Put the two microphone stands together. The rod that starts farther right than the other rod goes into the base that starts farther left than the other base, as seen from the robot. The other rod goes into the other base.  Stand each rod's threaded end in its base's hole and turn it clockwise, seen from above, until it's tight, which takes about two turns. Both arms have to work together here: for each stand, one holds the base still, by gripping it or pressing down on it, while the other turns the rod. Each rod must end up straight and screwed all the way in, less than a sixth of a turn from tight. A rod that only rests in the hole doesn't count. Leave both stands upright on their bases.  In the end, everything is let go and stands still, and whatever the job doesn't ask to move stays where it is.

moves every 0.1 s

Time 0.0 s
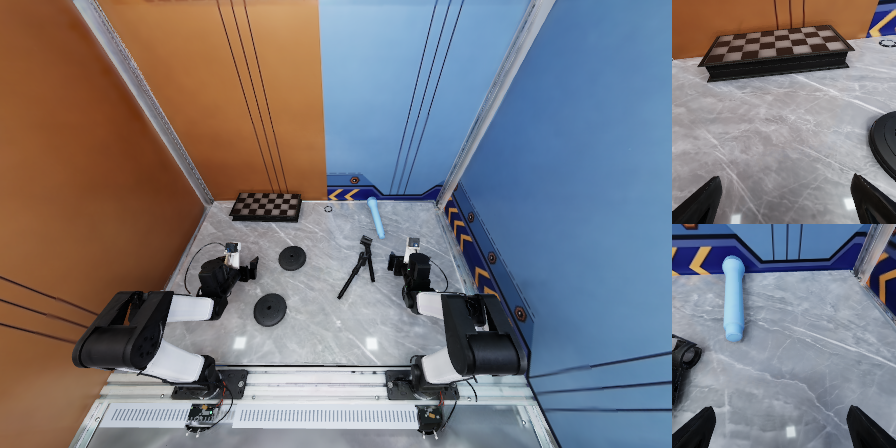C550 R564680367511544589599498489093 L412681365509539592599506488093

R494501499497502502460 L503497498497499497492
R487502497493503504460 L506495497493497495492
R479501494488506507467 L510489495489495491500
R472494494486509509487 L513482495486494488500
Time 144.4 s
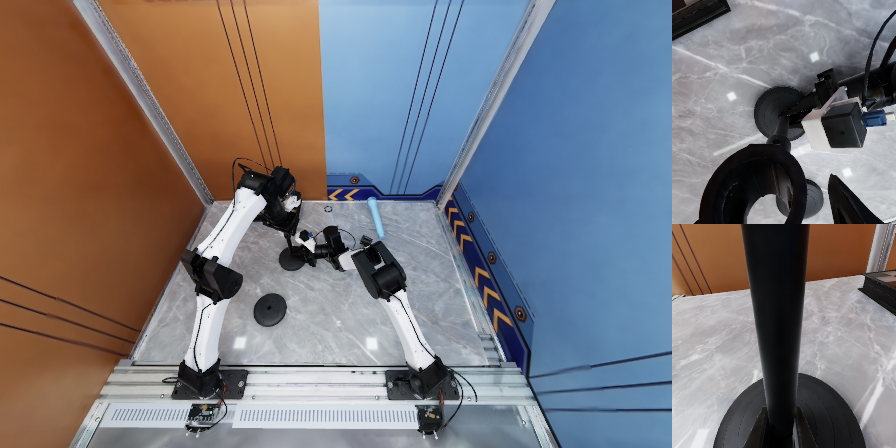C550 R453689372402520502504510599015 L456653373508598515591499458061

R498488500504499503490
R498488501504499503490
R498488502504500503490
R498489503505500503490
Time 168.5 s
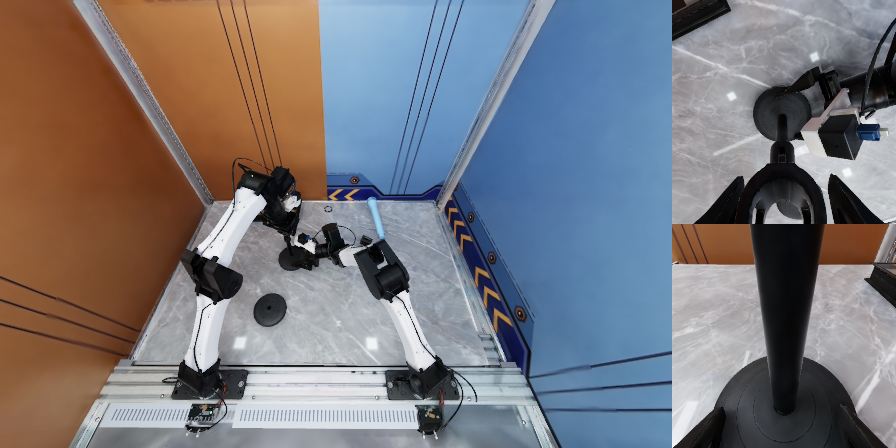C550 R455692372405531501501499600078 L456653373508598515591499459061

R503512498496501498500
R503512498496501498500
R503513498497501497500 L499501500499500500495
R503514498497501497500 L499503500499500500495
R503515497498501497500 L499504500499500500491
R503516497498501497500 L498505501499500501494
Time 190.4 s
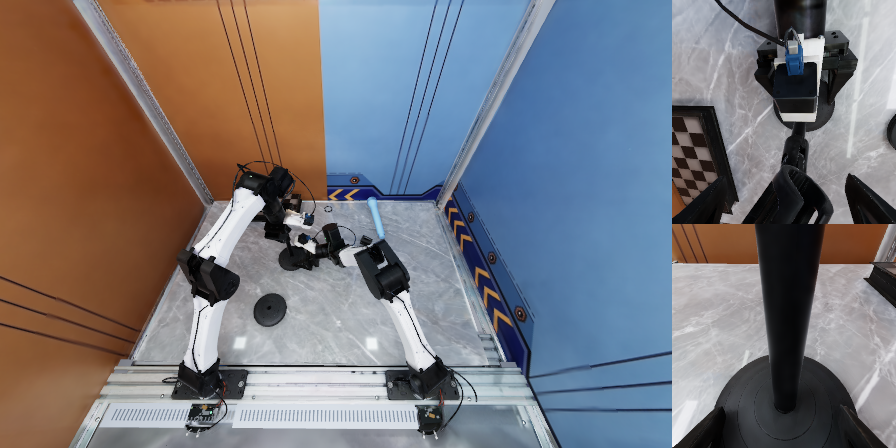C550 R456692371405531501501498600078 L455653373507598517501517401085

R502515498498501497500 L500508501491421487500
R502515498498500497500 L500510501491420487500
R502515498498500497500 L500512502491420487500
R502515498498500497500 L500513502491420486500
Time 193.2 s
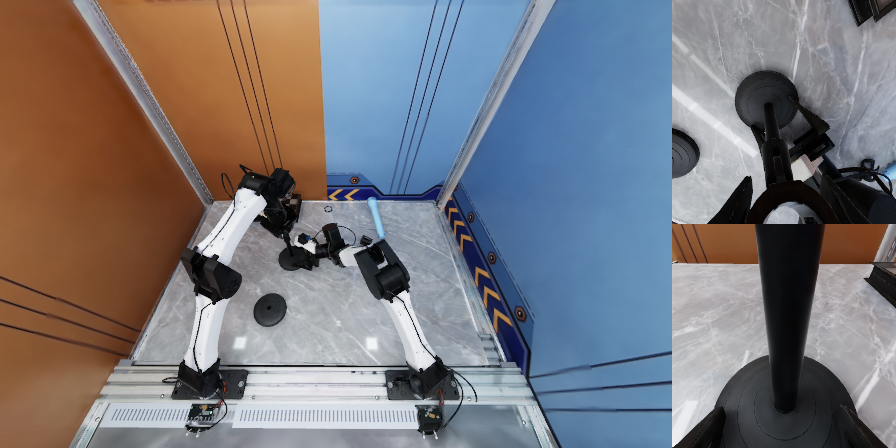C550 R456692371405531501501498600078 L454655374508599514561484578048

R502516498498500497500 L500498500501500500494
R502515498498501497500 L500498500
R502515498498501497500 L500497500
R502515498498500497500 L500496500
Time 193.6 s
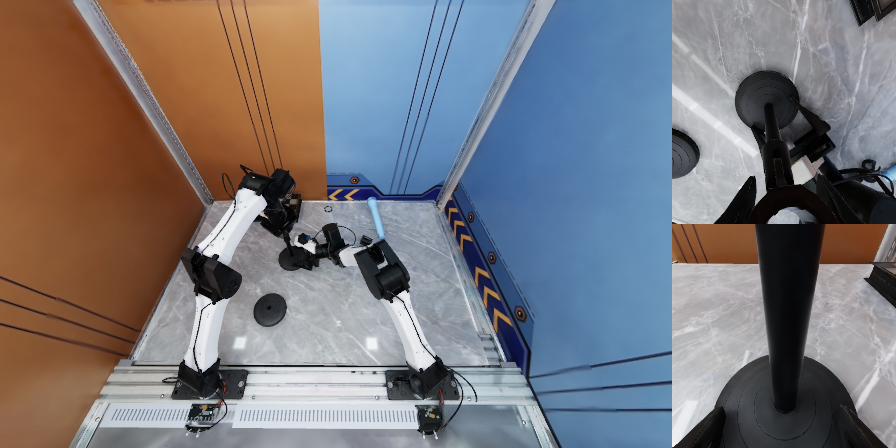C550 R456692371405531501501498600078 L454656374507599514561484578044

R502515498498500497500 L500496500
R502516497498500497500 L500496500
R502515498498501497500 L500496500501506501500
R502516498498501497500 L500496500502512502500
R502515498498500497500 L500496500502517503495
R502515498498500497500 L500498499502519503495
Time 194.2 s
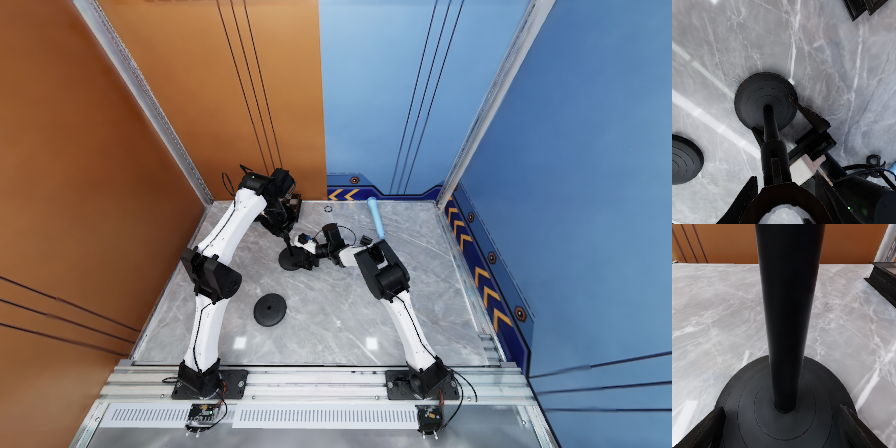C550 R456692371405531501501498600078 L455655374508599515568484572040

R502515497498500497500 L500498499503537506500
R502515498498501497500 L500498499504554509500
R502515498498501497500 L500497499506568511500
R502516498498500497500 L500497499506575512500
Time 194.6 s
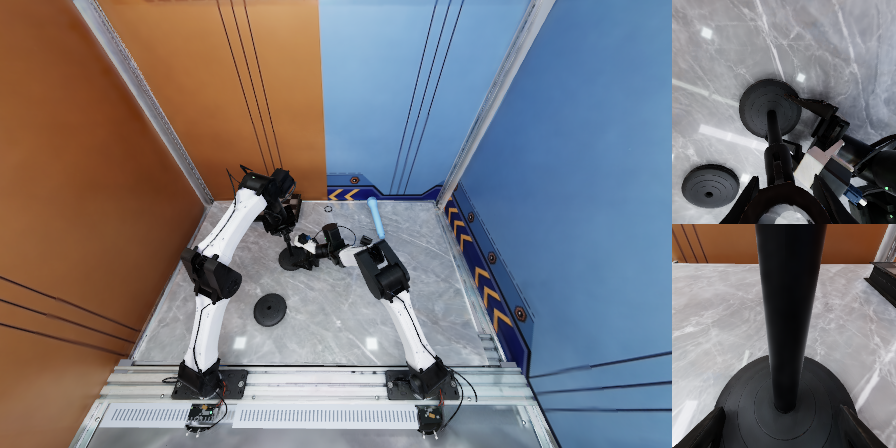C550 R456692371405531501501498600078 L455656374508599514594488533039

R502515498498500497500 L500497499506578513500
R502515498498500497500 L500496500507580513500
R502515497498500497500 L500496500507581513500
R502515498498501497500 L500497500507582513500
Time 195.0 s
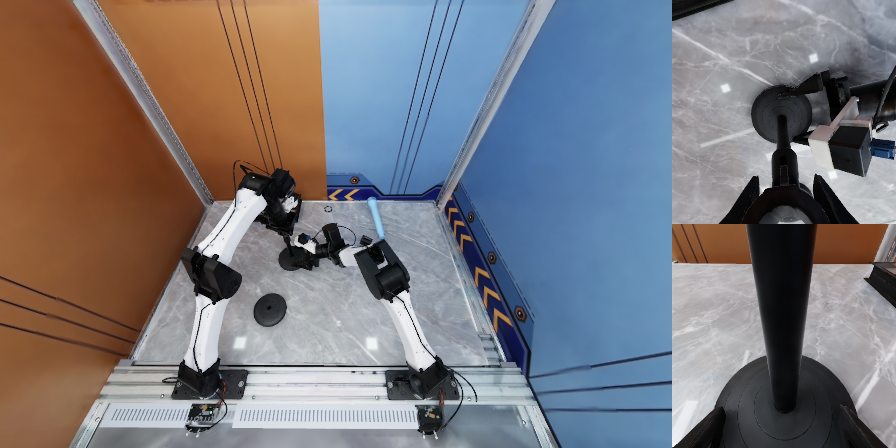C550 R456692371405531501501498600078 L455656374508599514592498460039

R502516498498501497500 L500497500505560510500
R502516497498500497500 L500497500504538506500
R502516497498500497500 L500496500502520503500
R502515498498500497500 L500497500502511502500
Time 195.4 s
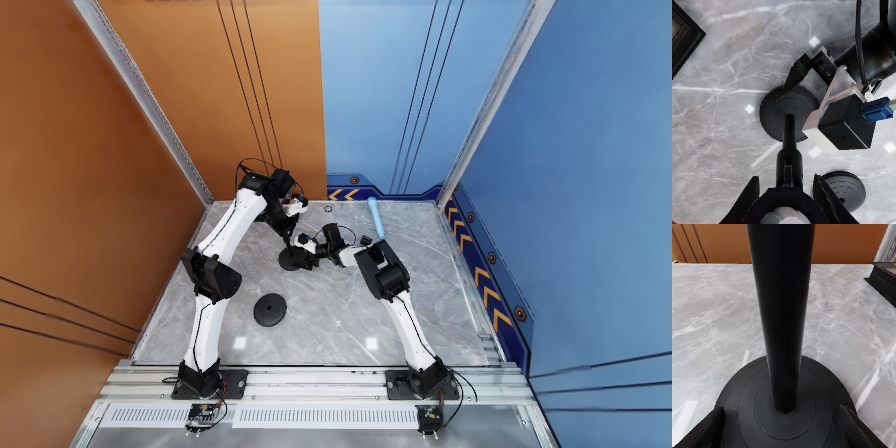C550 R456692371405531501501498600078 L455656374507599514570505429039

R502515498498501497500 L500497500501506501500
R502516498498501497500 L500497500501504500500
R502515497498500497500 L501497500
R502515498498501497500 L501497500
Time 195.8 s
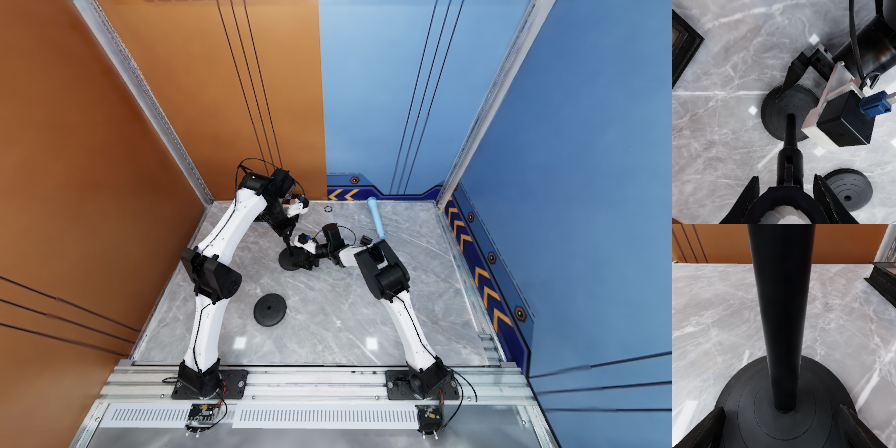C550 R456692371405531501501498600078 L455655374507599514567505426039

R502515498498500497500 L500497500
R502515498498500497500 L500497500
R502516497498500497500 L500497500
R502515498498501497500 L500497500
R502515498498501497500 L500497500
R502516497498500497500 L500497500502517503500
R502515498498500497500 L500498500503535506500
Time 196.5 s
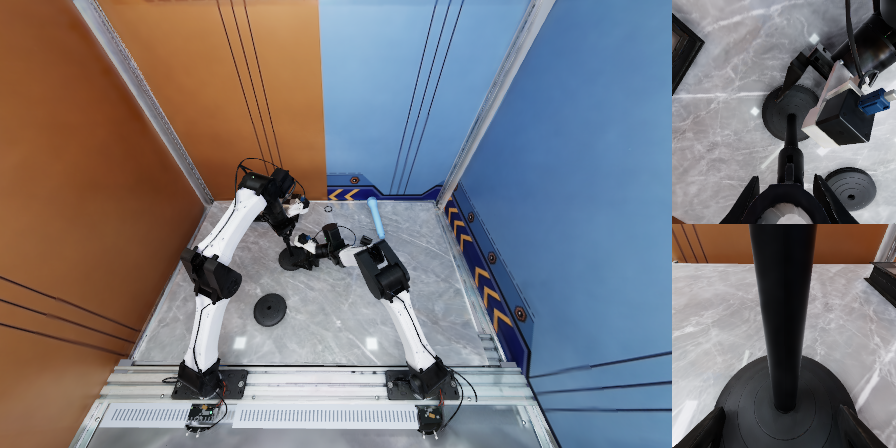C550 R456692371405531501501498600078 L455655374507599514561507421039

R502515497498500497500 L500499500504551508500
R502515498498501497500 L500501499504559510500
R502516498498501497500 L500502499504563511500
R502515498498500497500 L500503499504564511500
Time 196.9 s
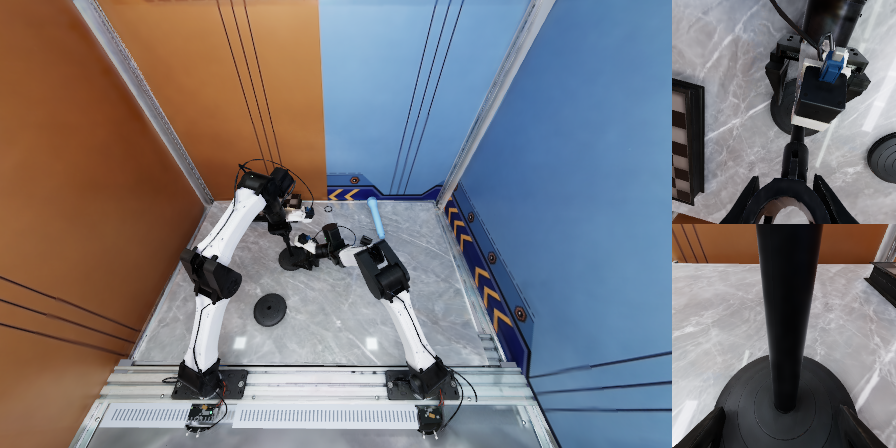C550 R456692371405531501501498600078 L455654374507599515512514402039

R502515498498500497500 L500503499504565511500
R502515498498500497500 L500503499504566511500
R502515497498500497500 L500503499504566511500
R502515498498501497500 L501503499504566511500
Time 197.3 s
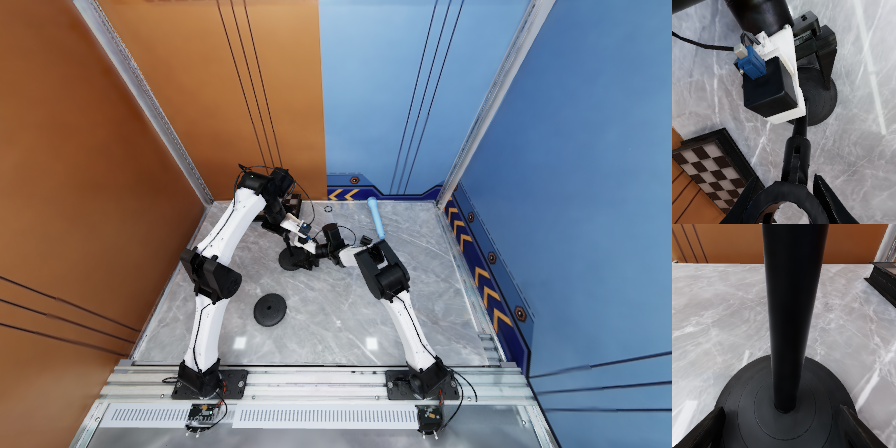C550 R456692371405531501501498600078 L454654373507599515451516414039

R502516498498501497500 L500503499503548508500
R502516498498500497500 L500503499501530505500
R502515498498500497500 L501503499500516503500
R502515498498501497500 L501504499499508502500
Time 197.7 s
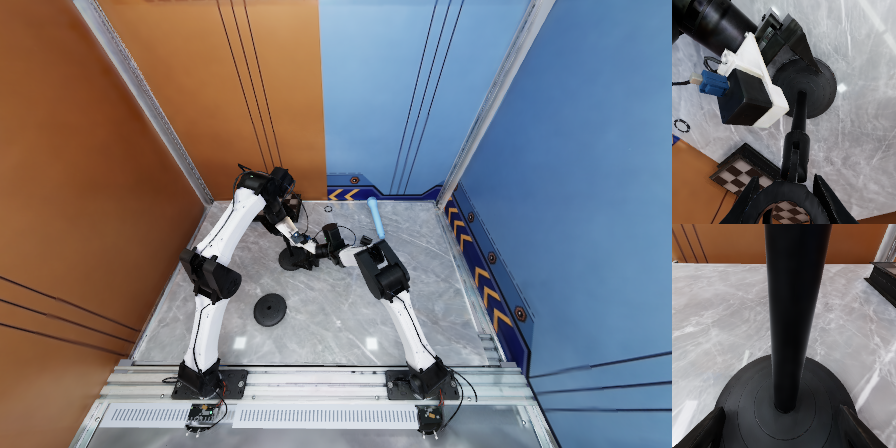C550 R456692371405531501501498600078 L454654374506599516427515434039

R502515498498501497500 L501504499499505501500
R502516498498500497500 L501505499499503500500
R502516498498500497500 L501506498
R502516498498501497500 L501506498
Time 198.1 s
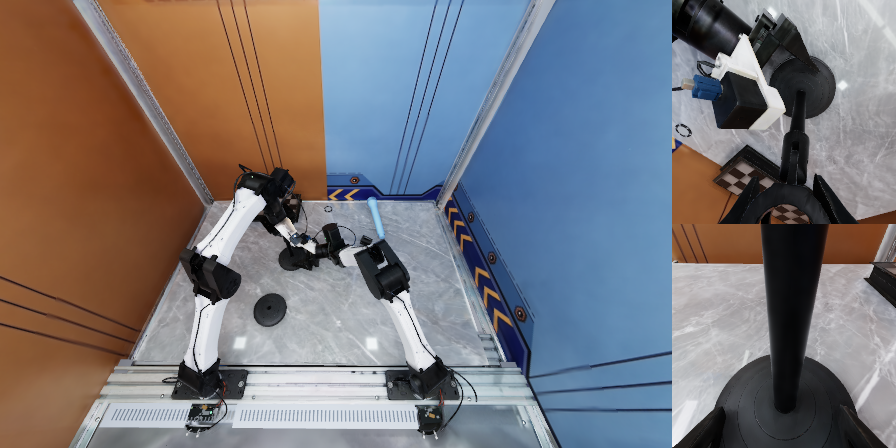C550 R456692371405531501501498600078 L454655373506599515424514437039

R502516498498501497500 L501502499
R502516498498501497500
R502515498498500497500
R502515498498500497500
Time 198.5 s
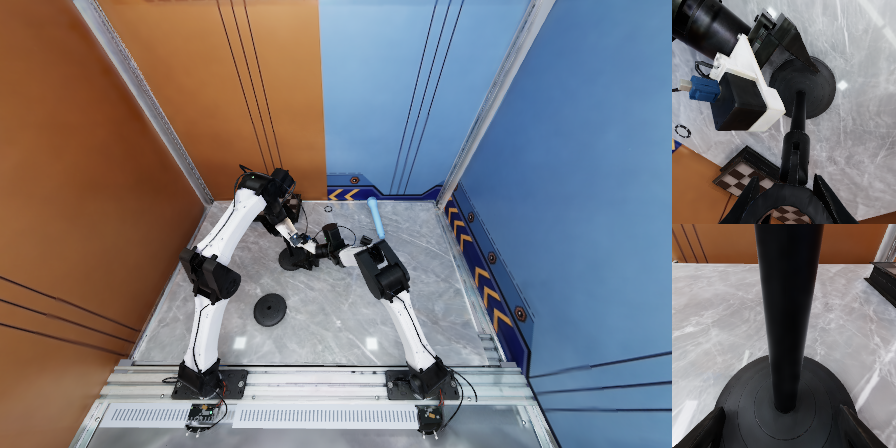C550 R456692371405531501501498600078 L454655373506599515424514437039

R502516498498501497500
R502515498498501497500
R502515498498501497500
R502515498498500497500
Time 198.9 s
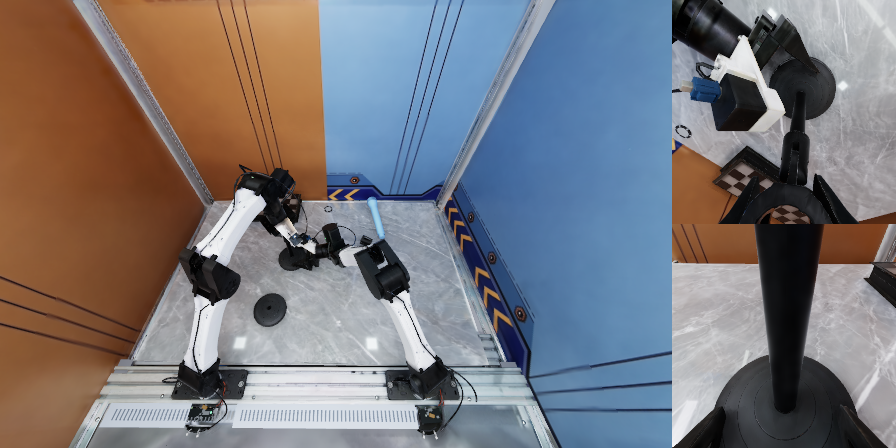C550 R456692371405531501501498600078 L454655373506599515424515437039

R502515498498500497500 L501500500499499500521
R502515497498500497500 L500500500499499500521
R502515498498501497500 L500500500500499500512
R502515498498501497500 L500504499
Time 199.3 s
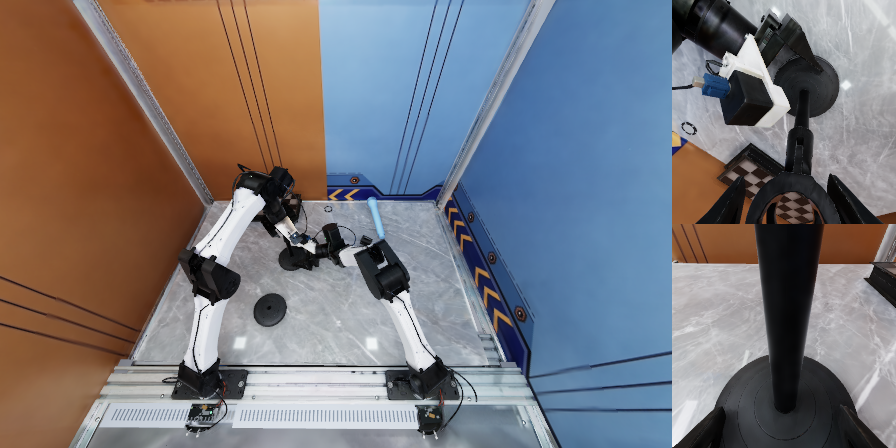C550 R456692371405531501501498600078 L454654374507598516424516437059

R502515497498500497500 L500506499
R502515498498501497500 L500502500
R502515498498501497500 L500502500499492499526
R502515498498500497500 L500502501498484498526
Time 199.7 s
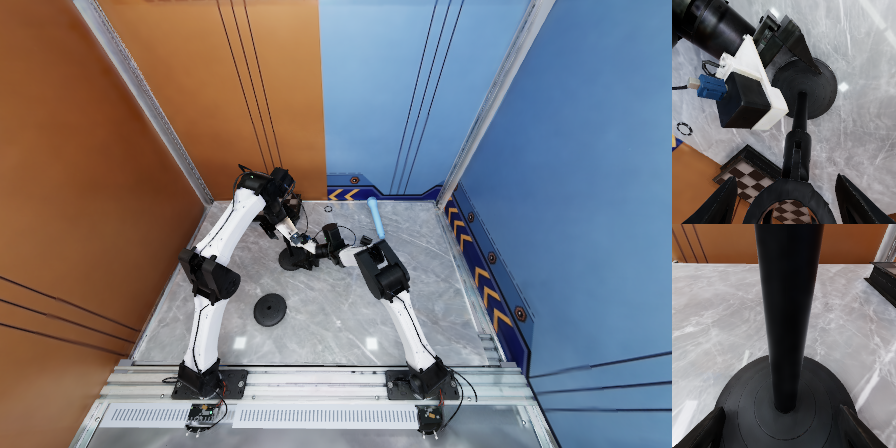C550 R456692371405531501501498600078 L454654373507599516427516434078

R502515498498500497500 L500502501497465495514
R502515498498501497500 L500502501496449492500
R502515497498500497500 L500504500494437490500
R502516497498500497500 L500505500493431489500
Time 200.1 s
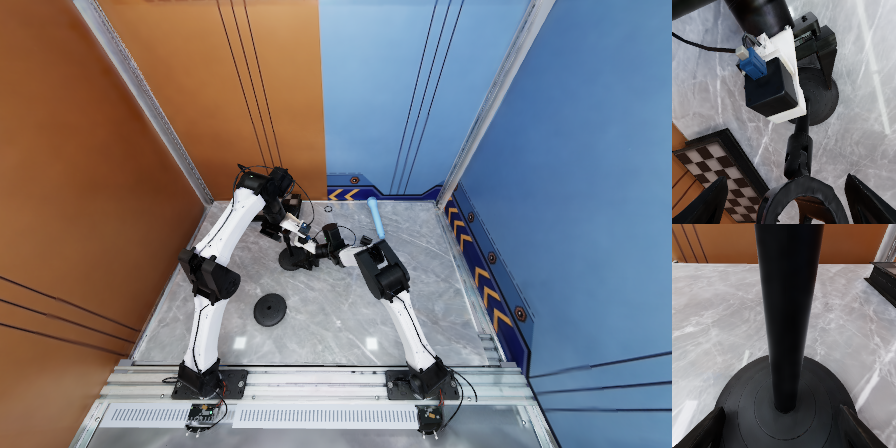C550 R456692371405531501501498600078 L455654374507598516465518408085

R502515498498500497500 L500505500493428489500
R502515498498501497500 L500505500493427488500
R502515498498501497500 L500504501493426488500
R502515498498500497500 L500504502494426488500
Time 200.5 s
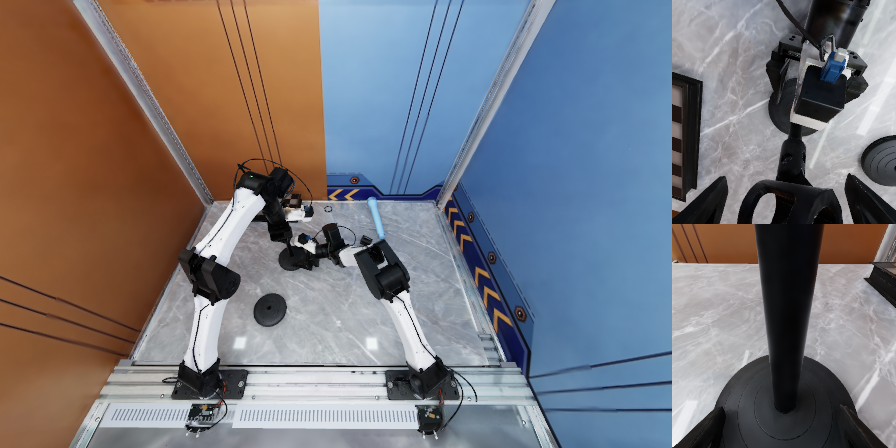C550 R456692371405531501501498600078 L455654373507599515533512406085

R502515498498501497500 L501504502494425488500
R502516498498501497500 L501504502494425488500
R502516497498500497500 L500504502494425488500
R502515497498500497500 L500504502494425488500
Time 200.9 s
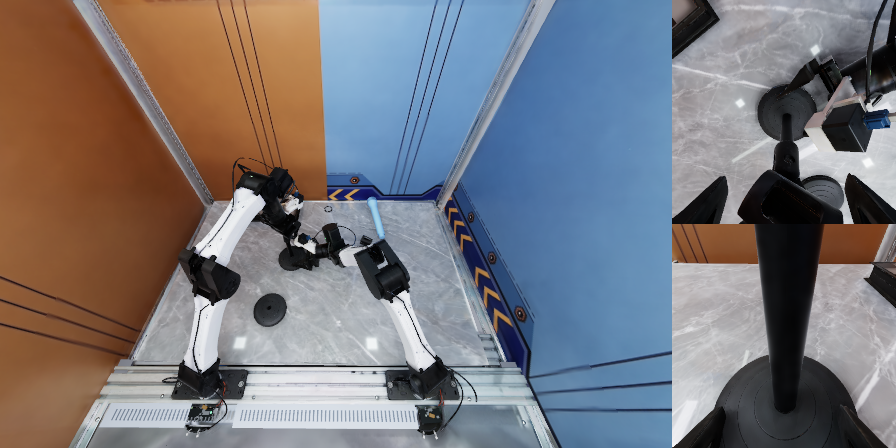C550 R456692371405531501501498600078 L455654373508599515587500451085

R502516498498501497500 L500504503494425488500
R502515497498500497500 L500504503494425489500
R502516497498500497500 L500504503494425489500
R502516498498501497500 L499504503494425489500
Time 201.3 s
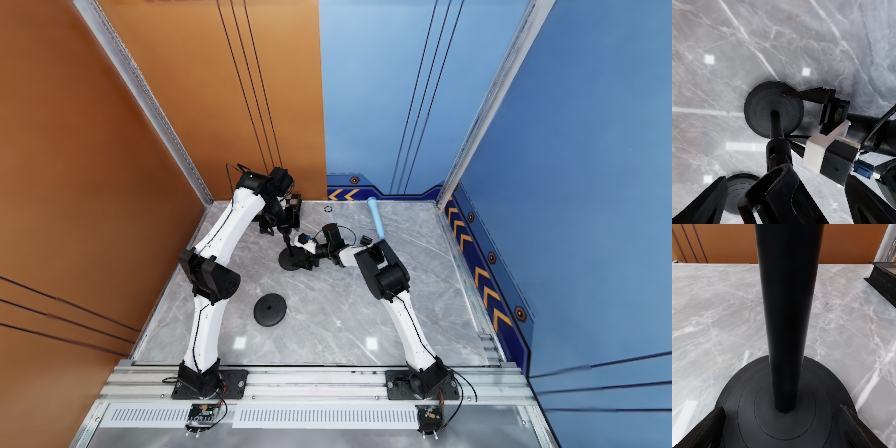C550 R456692371405531501501498600078 L455653373509598515597488521085

R502515498498501497500 L499505503495438491473
R502515498498501497500 L498505504496452494473
R502515498498501497500 L498505504498470497469
R502516498498500497500 L498505504499483500483
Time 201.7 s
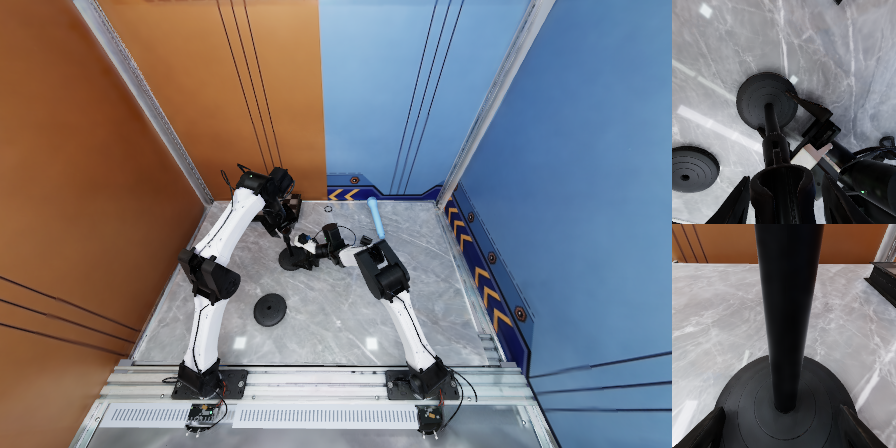C550 R456692371405531501501498600078 L455654373509598515577484562047

R502515498498500497500 L498505504500491501490
R502515498498501497500 L498505504500496502500
R502515498498501497500 L498505504
R502515498498500497500 L498505504
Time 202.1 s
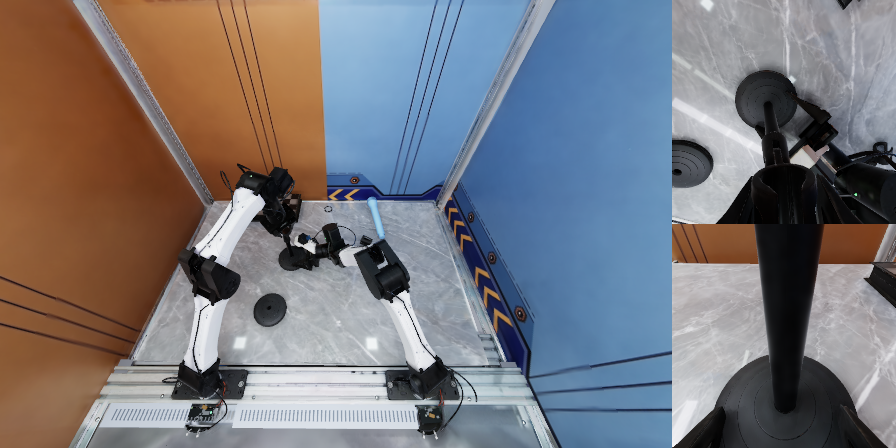C550 R456692371405531501501498600078 L455653373509598515574483566042

R502515498498500497500 L498505503501505503500
R502515498498501497500 L498505503501511504500
R502515498498501497500 L498505503502516505494
R502515498498500497500 L498505503502520505494
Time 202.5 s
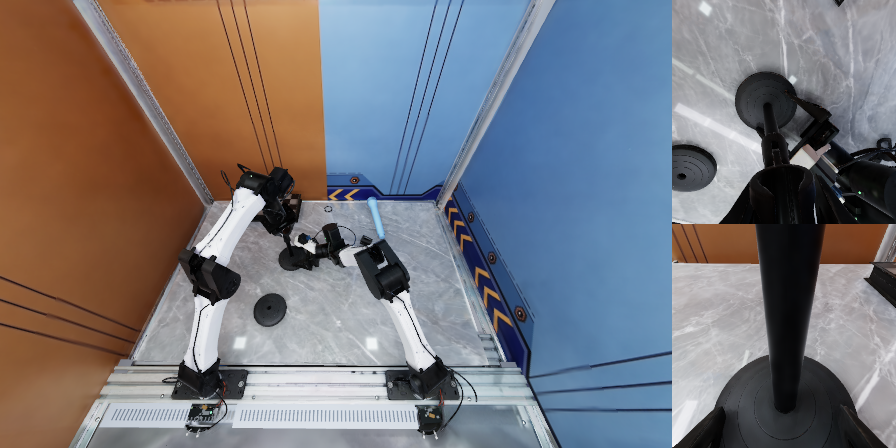C550 R456692371405531501501498600078 L455654374510598515578483560038

R502515498498501497500 L498505503503536508500
R502516497498500497500 L497505503504551511500
R502516498498501497500 L498505502505563513500
R502515498498501497500 L497505502506570514500
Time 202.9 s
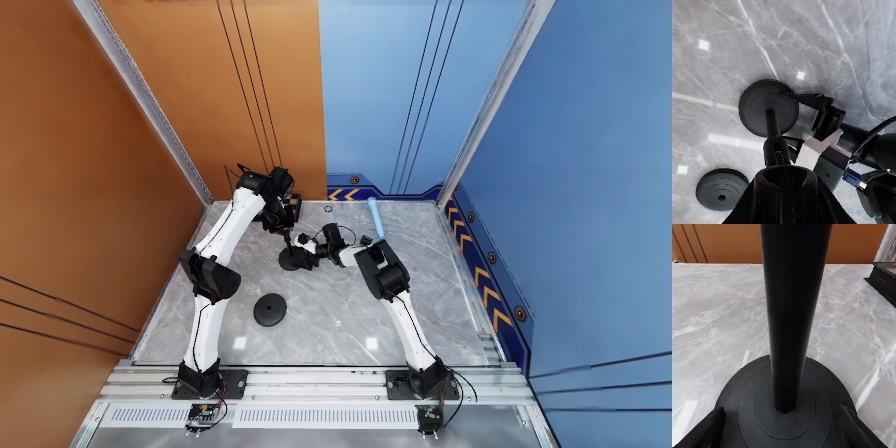C550 R456692371405531501501498600078 L455653374510598515597487521037

R502516497498500497500 L497505501506573514500
R502515498498500497500 L497505502506575515500
R502515498498501497500 L498505501506575515500
R502515498498501497500 L498505501506576515500
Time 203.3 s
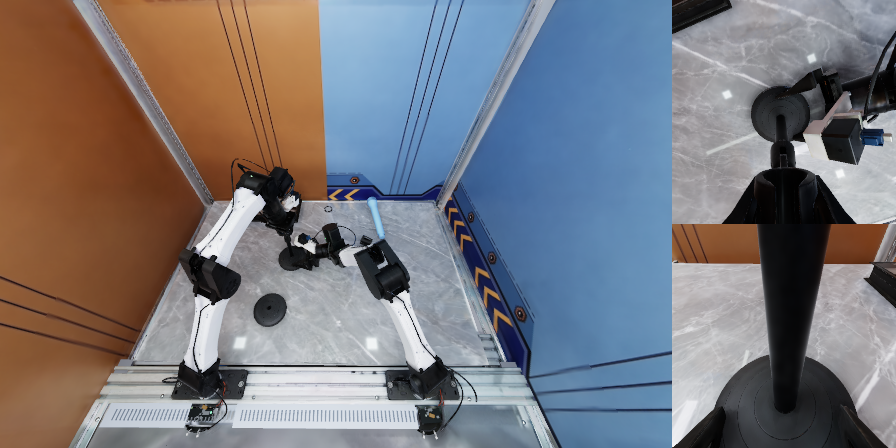C550 R456692371405531501501498600078 L456654373509598515589498454037

R502515498498500497500 L497505502504556511500
R502515498498501497500 L497505502503536508500
R502515498498501497500 L498505502501519505500
R502516497498500497500 L499505501501511504500
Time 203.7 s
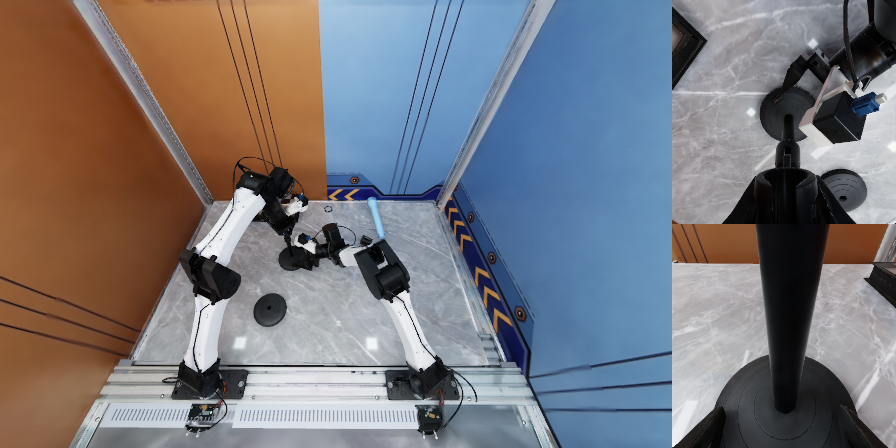C550 R456692371405531501501498600078 L455654373509599515568505427037

R502516497497500497500 L499505501500507503500
R502515498498501497500 L498505502500505502500
R502515498498501497500 L498504502500503502500
R502516498498500497500 L499504501
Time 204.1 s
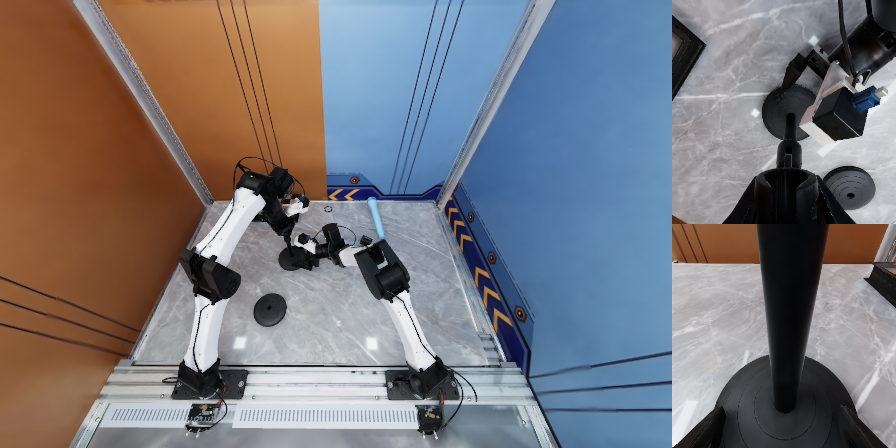C550 R456692371405531501501498600078 L455654373508599515564506423037

R502515498498500497500 L500504501
R502515497498500497500 L500504501
R502515498498501497500 L501501501
R502515498498500497500 L501498501
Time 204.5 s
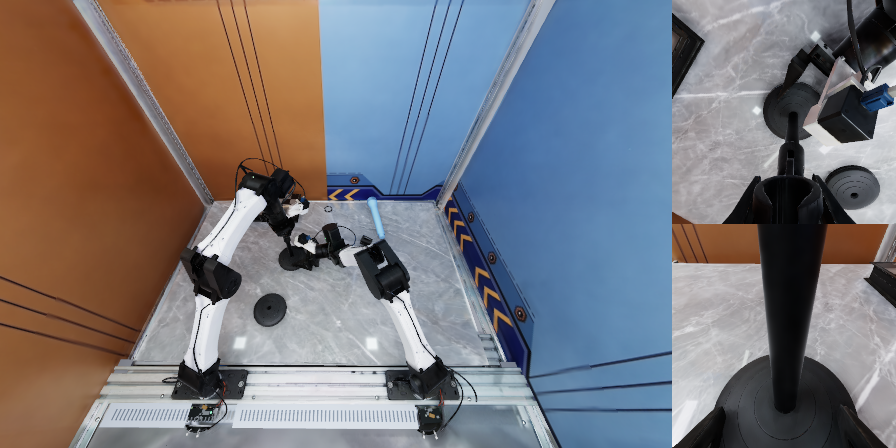C550 R456692371405531501501498600078 L454655374506599514563507423036

R502515498498500497500 L501497501
R502515498498501497500 L501497501
R502515498498501497500 L501497500
R502515498498500497500 L501497500
R502515498498500497500 L501497500
R502515498498501497500 L501497500
R502515497498501497500 L501497500502514501500
R502515498498501497500 L501497500503529504500
R502515498498500497500 L501497500503541506500
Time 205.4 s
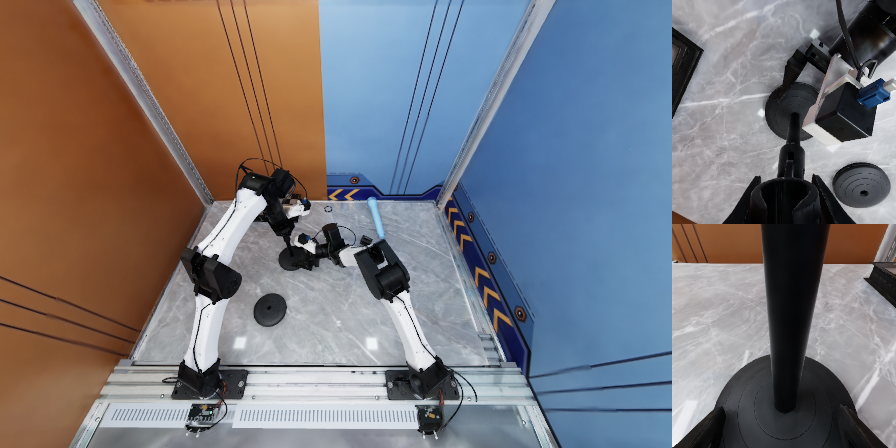C550 R456692371405531501501498600078 L455655374506599515553509415036

R502515498498501497500 L500498499503548507500
R502515498498501497500 L500498499504552508500
R502515498498500497500 L500502497502554509500
R502515498498500497500 L500502496501540507500
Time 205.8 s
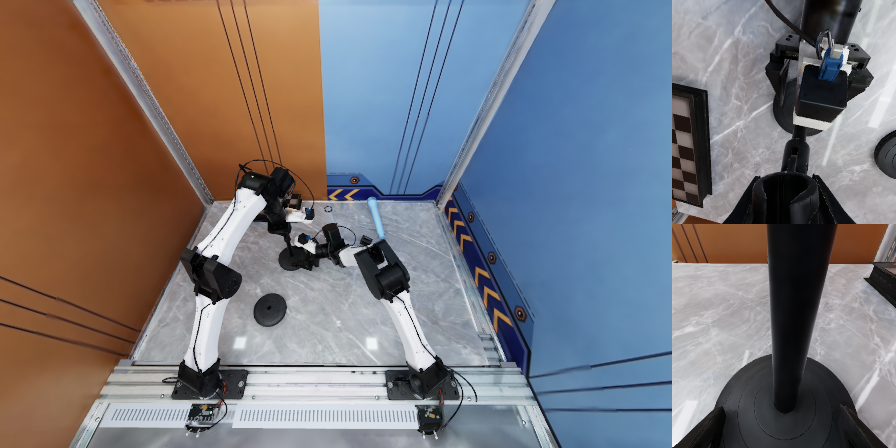C550 R456692371405531501501498600078 L455655374507599516509515402036

R502515498498500497500 L500502496500526504500
R502515498498500497500 L500502496499514502500
R502515498498500497500 L500502496499508501500
R502515498498500497500 L500502496499505501500
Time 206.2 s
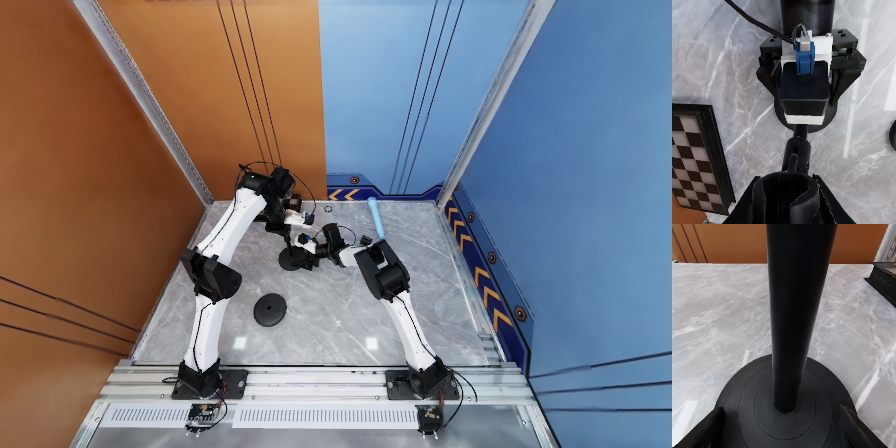C550 R456692371405531501501498600078 L455655374507599516494516402036

R502515498498500497500 L500501496499503500500
R502515498498501497500 L500501496
R502515498498501497500 L499501496
R502515498498500497500 L500496498
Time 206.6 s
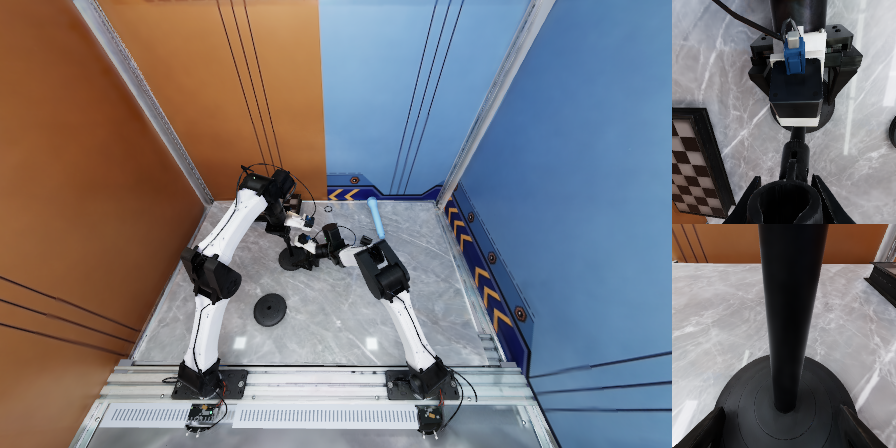C550 R456692371405531501501498600078 L454657373506599514491514401036

R502515498498500497500 L501494499
R502516498498501497500 L501493500
R502515498498501497500 L501493500
R502515498498500497500 L501493500
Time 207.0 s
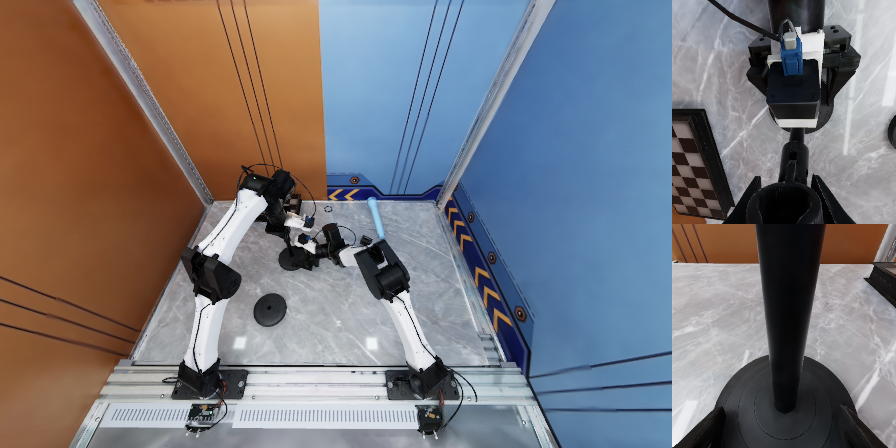C550 R456692371405531501501498600078 L455657373506599513491514401036

R502515498498500497500 L501494500
R502515498498501497500 L500495500
R502515498498500497500 L500497501
R502516498498500497500 L500499501
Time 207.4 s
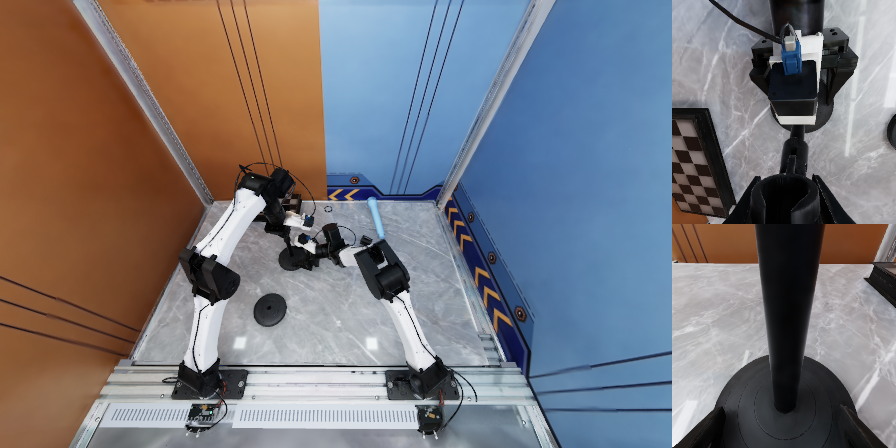C550 R456692371405531501501498600078 L455655373507599515491515402036

R502515498498500497500
R502515498498500497500
R502515497498500497500
R502516498497501497500 L500501500501514503500
R502515498498500497500 L500501500502529506500
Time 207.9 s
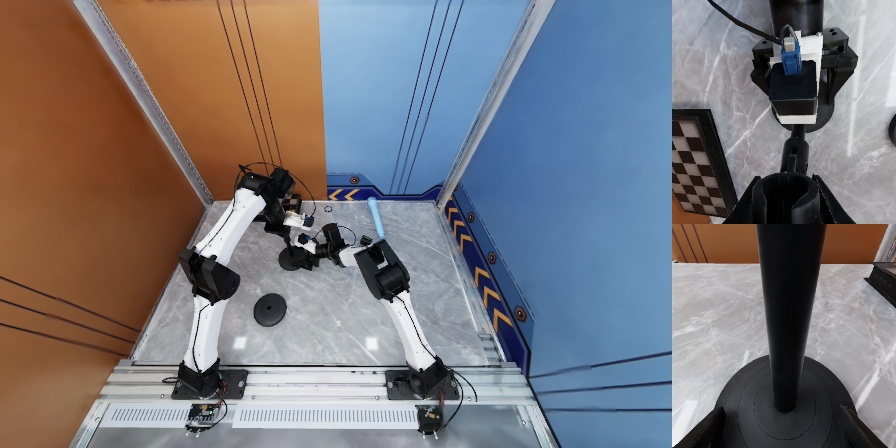C550 R456692371405531501501498600078 L455655373507599515486516402036

R502515498498500497500 L500502500503541508500
R502515498498501497500 L500502500503548509500
R502515498498501497500 L499502501504552510500
R502515498498500497500 L499502501504554510500
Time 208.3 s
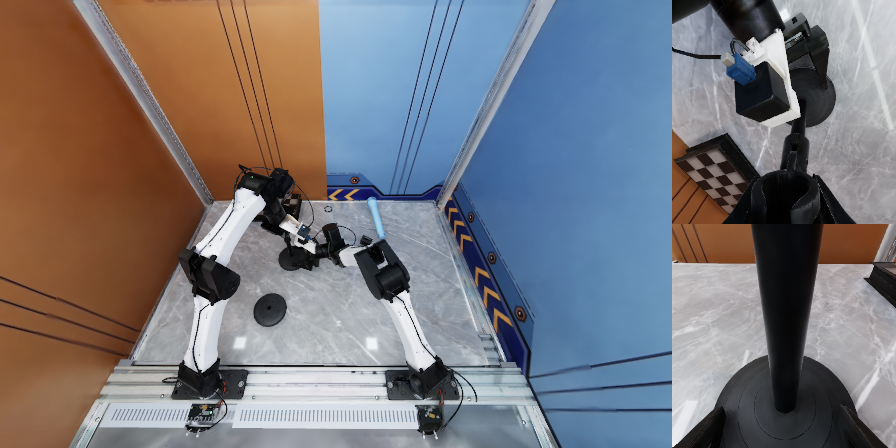C550 R456692371405531501501498600078 L455655373507599515446516417037

R502515498498500497500 L499502502503540508500
R502515498497501497500 L499502501502526506500
R502516498497501497500 L499502502501514504500
R502515498497501497500 L499502502501508503500
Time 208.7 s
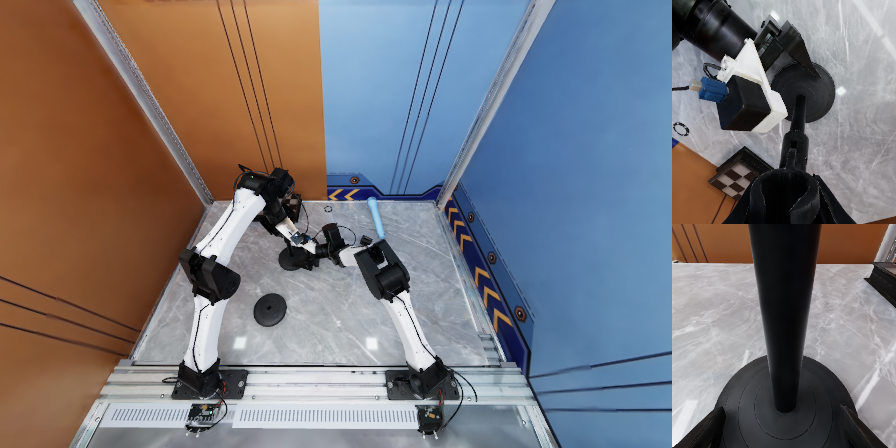C550 R456692371405531501501498600078 L455655373508599514427515433037

R502515498497501497500 L499502502501505502500
R502515498497501497500 L499503502501503502500
R502515498497501497500 L498503502
R502515498497501497500 L498502502
